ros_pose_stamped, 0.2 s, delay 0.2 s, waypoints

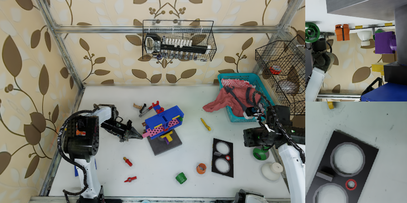R 238 -328 214, 46 7 -89, 13 -99 -1, 0. L 288 129 111, -23 -90 -38, 96 -28 9, 0. Camera -120 54 893, 63 2 -78, 1 -100 -2
right_pose: {position: {x: 0.2384, y: -0.3277, z: 0.2139}, orientation: {x: -0.969, y: -0.063, z: -0.239, w: 0.021}}
right_gripper: {position: 0.0000}
left_pose: {position: {x: 0.2884, y: 0.1290, z: 0.1105}, orientation: {x: 0.678, y: 0.478, z: -0.423, w: 0.364}}
left_gripper: {position: 0.0000}

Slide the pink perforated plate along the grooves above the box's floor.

right_pose: {position: {x: 0.2374, y: -0.3276, z: 0.2135}, orientation: {x: -0.969, y: -0.063, z: -0.236, w: 0.027}}
left_pose: {position: {x: 0.2832, y: 0.1489, z: 0.1255}, orientation: {x: 0.676, y: 0.455, z: -0.415, w: 0.405}}
